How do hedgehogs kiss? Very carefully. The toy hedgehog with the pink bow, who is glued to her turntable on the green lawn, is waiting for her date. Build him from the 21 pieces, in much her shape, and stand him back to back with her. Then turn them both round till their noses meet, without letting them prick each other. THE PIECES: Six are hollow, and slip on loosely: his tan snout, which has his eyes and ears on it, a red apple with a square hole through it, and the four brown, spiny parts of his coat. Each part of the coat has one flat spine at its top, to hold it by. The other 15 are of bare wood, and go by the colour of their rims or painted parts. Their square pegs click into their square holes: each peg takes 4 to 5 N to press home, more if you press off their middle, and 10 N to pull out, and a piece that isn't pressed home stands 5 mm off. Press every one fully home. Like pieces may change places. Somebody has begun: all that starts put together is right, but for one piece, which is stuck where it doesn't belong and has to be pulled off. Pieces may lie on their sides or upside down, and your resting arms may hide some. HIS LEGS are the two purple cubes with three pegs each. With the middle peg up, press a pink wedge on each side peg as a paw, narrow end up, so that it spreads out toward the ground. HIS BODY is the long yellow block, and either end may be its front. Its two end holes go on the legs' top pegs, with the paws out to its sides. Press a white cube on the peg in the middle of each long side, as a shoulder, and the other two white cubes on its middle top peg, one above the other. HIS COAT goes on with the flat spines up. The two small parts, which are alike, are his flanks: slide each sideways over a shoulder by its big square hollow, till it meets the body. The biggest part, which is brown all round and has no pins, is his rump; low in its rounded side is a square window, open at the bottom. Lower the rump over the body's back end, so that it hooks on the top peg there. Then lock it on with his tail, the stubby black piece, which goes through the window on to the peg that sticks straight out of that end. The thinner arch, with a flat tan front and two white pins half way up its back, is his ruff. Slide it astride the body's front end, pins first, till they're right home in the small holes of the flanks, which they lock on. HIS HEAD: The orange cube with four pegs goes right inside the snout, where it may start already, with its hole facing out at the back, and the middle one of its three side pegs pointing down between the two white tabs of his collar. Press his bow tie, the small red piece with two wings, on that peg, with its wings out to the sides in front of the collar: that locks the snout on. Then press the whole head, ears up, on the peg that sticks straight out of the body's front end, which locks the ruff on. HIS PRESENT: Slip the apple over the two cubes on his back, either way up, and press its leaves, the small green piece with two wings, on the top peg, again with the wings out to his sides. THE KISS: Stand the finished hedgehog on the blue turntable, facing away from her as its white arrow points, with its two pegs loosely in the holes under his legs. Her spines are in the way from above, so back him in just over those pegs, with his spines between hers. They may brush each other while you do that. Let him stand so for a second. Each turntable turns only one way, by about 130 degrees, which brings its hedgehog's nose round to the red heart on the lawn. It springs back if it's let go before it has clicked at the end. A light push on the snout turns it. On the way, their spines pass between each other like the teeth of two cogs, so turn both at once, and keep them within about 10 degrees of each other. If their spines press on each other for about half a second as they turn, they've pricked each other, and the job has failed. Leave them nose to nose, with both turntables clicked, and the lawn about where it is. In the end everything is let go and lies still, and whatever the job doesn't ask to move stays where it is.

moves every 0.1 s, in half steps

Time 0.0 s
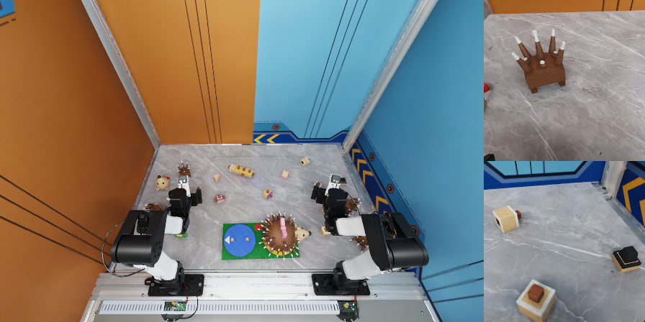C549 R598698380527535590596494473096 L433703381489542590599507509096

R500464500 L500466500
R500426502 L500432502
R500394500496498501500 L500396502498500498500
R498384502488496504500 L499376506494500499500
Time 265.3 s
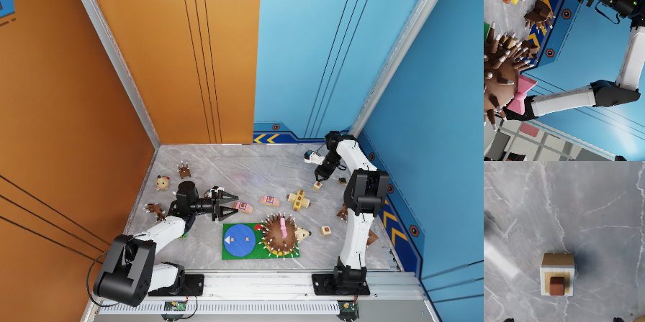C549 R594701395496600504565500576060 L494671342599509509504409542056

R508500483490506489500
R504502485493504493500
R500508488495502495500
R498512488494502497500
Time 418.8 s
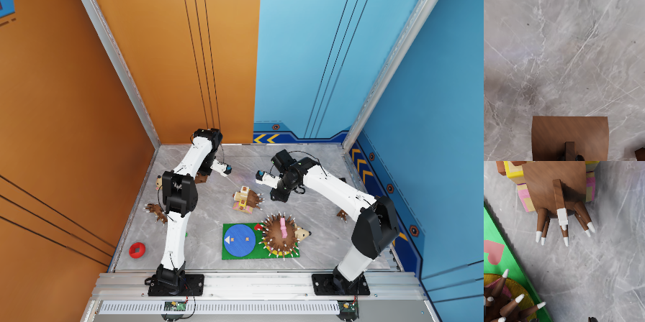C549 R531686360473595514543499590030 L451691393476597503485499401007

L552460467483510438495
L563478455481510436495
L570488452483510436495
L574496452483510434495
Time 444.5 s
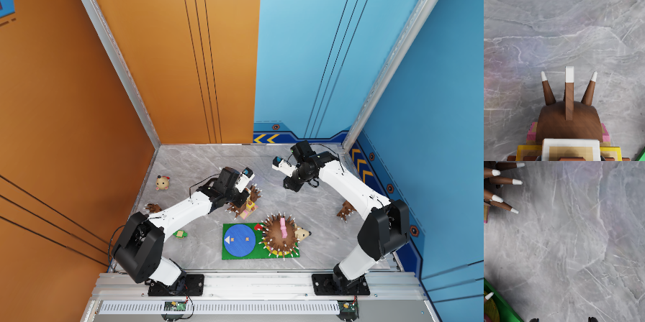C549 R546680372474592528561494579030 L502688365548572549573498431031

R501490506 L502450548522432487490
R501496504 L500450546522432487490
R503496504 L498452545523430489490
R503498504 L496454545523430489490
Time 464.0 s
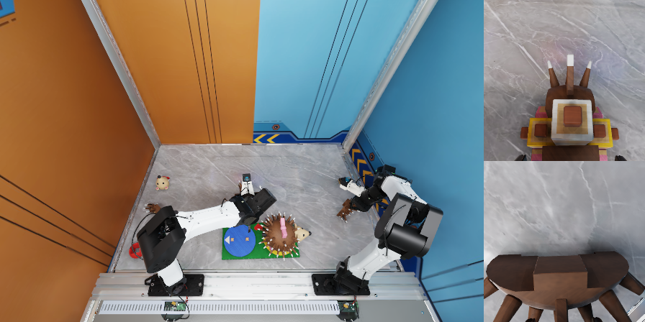C549 R623705360492598519576494565035 L502687362495563577600500507056

hold
hold
hold
hold
R500502500500500500466
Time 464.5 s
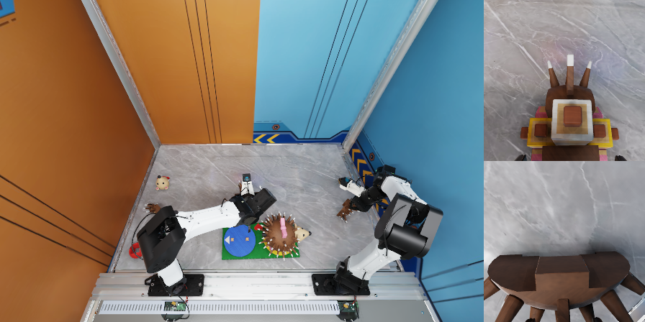C549 R623705360492598519576494565035 L502687362495563577600500507056

R500500500500500500466
R500500500500500500487
R500506498498500500494
R500506500498500500495
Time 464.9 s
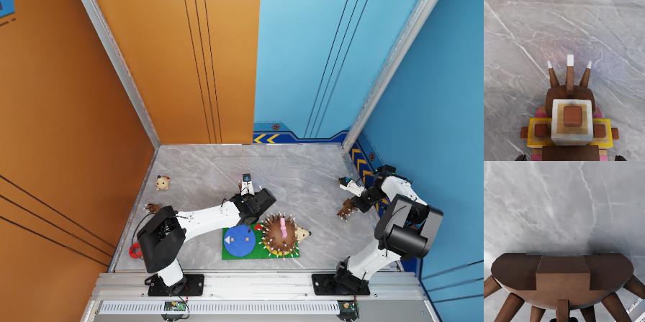C549 R623705360492598520576493565007 L502687362495563577600500507056

R500506500498500500495
R500476498 L474498485493500495500
R499448496498498500495 L448494471485502492500
R499434496 L436492462483502492500
R476428503500490500495 L421490456479500491500
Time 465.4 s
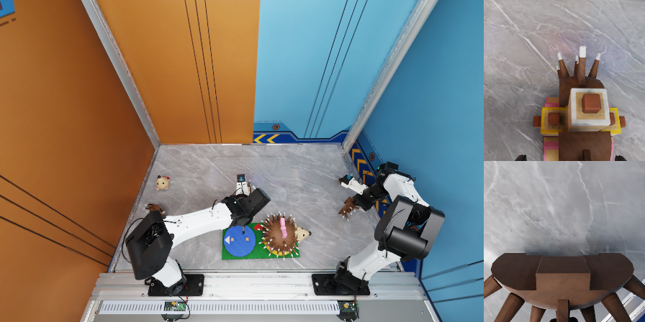C549 R623699360492598520576493565007 L497685359499567574600495506056

R452436502498482502495 L419498452475502491500
R434450501494478503495 L416510449471502494500
R424462502494478503495 L416512445469504494500
R420470503494478503495 L418512443469506494500
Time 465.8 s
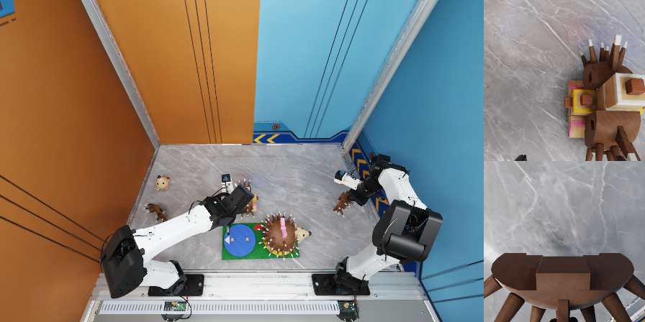C549 R612692361489598517567494574007 L486682353503574567599489508056

R418474505496480503495 L417516439469508494500
R418476509498482500495 L428516443471508496500
R419478513500482500495 L438518446473508498500
R421476515500482500495 L447518451474508500500
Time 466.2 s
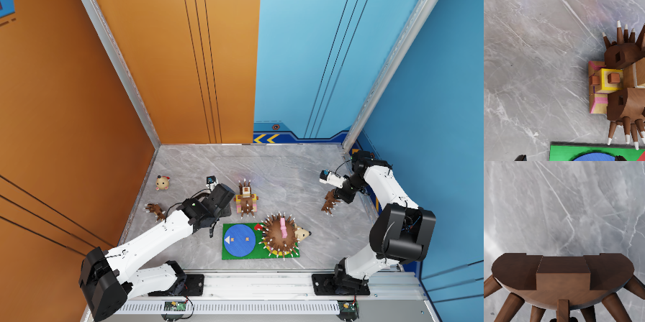C549 R597691362486598514556496583007 L475681347508580559598484508056

R421476515500484500495 L460522461478508501500
R421474515500484500495 L476522471484508502500
R419478515500484500495 L489522479490508503500
R419478515498482500495 L492520485492506503500
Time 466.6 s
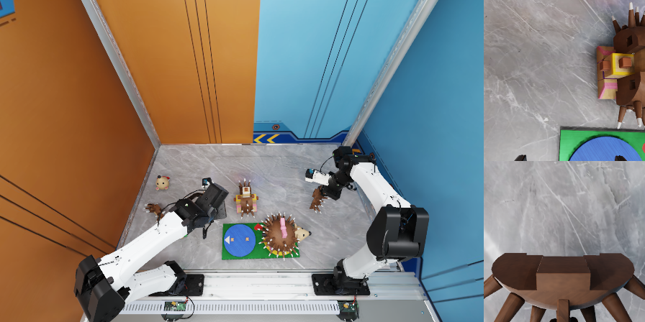C549 R583687364485598513546495589007 L472681344509583554599484507056

R419482515496484501495 L490516489494502503500
R419488515494484501495 L490514489
R421494513494484501495 L491514491
R419494513492482499495 L491514491
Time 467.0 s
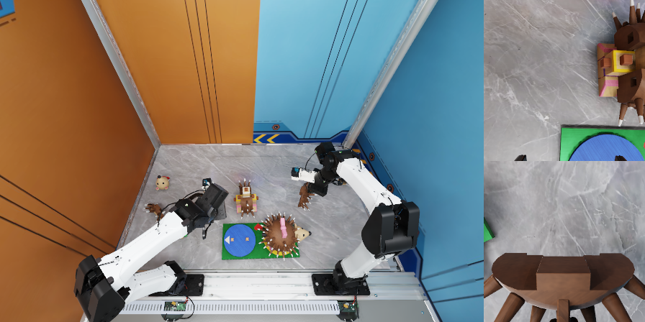C549 R568685366482598512535495594007 L472682344510584554599485507056

R419492515494482499495 L491512491
R418490517494482499495 L491512491
R419492513494482499495 L491512493
R419494513494482499495 L491512493
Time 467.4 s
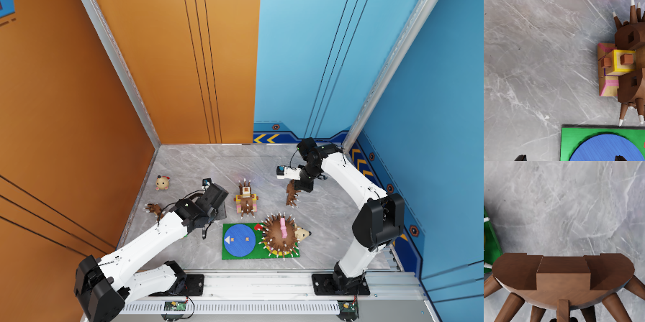C549 R555682368481598509524495597007 L472682344509584554599485507056

R419494513494482499495 L491512493
R417496513492482499495 L491512493
R417496511492482499495 L491512493
R416498509492480497495 L491510493
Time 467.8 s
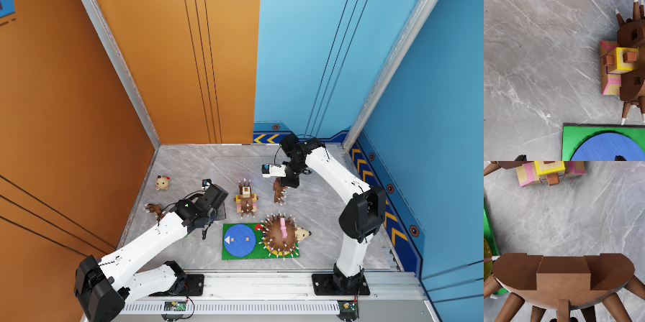C549 R539680370480598507511496599007 L472683343509585553599485507056

R416500507492480497495 L493506495
R416502507492478497495
R426520504490480497495
R437532500489480495495
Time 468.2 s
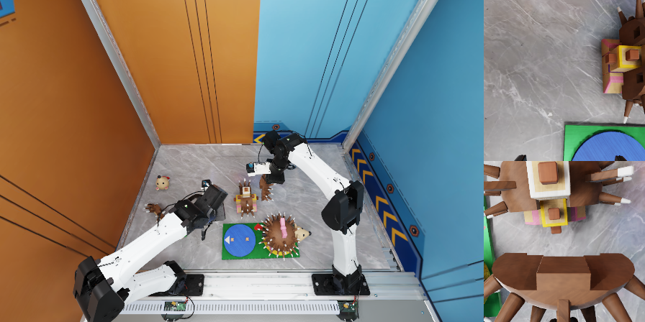C549 R525679372479598504500496600007 L471683343509585552599485507056

R449542497487482496495
R457538498490484497495
R469536498492488497495
R478534499492492499495
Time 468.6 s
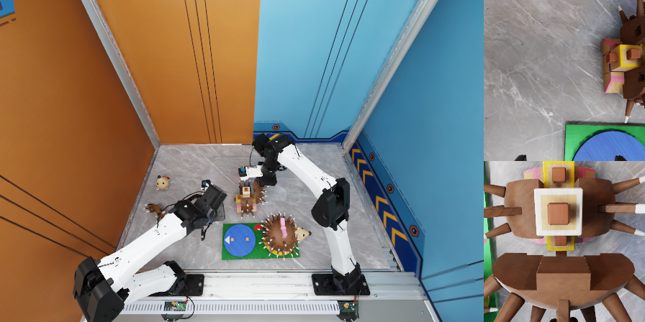C549 R519683372481598500494498600007 L471683342509585552599485507056

R484532500494496499495
R484532502494496501495
R482534502
R484534502
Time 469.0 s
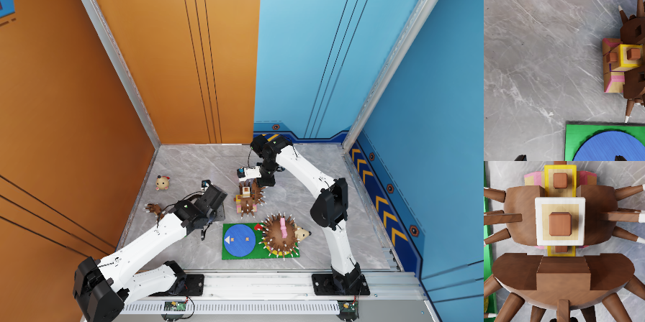C549 R517684372481598500493498600007 L471683342509585552599486507056

R488528500
R492518501496500501495
R492514501
R494516501
R494516501
R494516501
R494516501
R494516501
R494516501
R494516501
R494516501
R494516501
R494516501
R496514501
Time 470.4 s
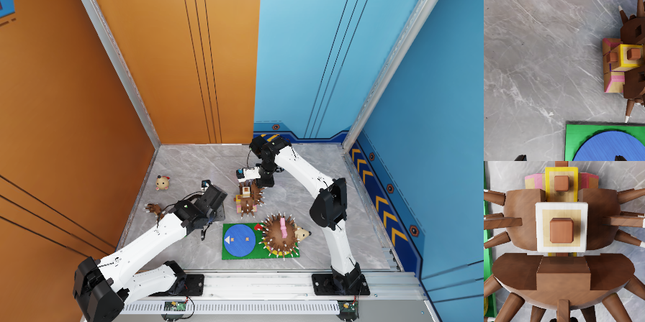C549 R516686372481598499493499600007 L471683342509585552599486507056

R496510501
R496504501
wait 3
R496504499
R494508499
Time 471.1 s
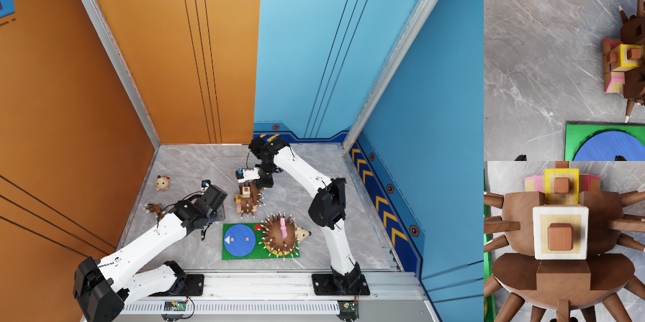C549 R516687372481598499493500600007 L471683342509585552599486507056

R494514497
R495516497
R499512496
hold
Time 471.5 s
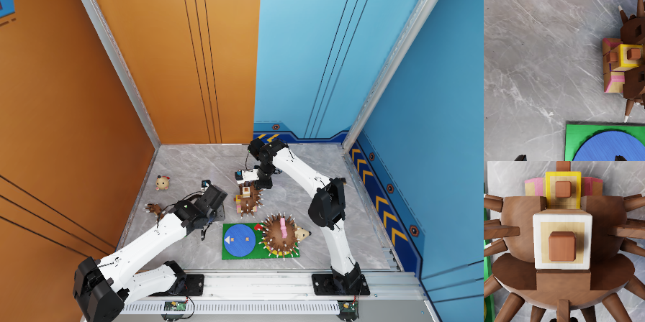C549 R515689371481598498493500600007 L471683342509585552599486507056

hold
R502502498
R502502498
hold
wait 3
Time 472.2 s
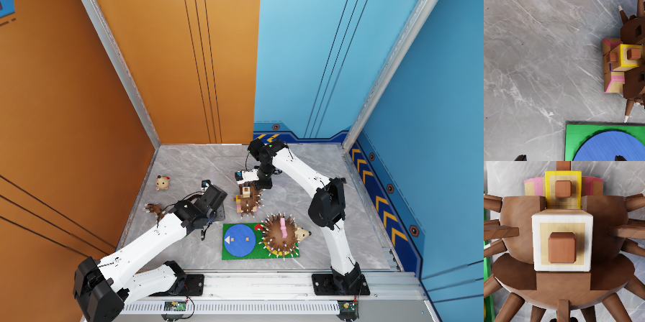C549 R515689371481598498493501600007 L471683342509585552599486507056

hold
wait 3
R500500500
R500504500
R500508500
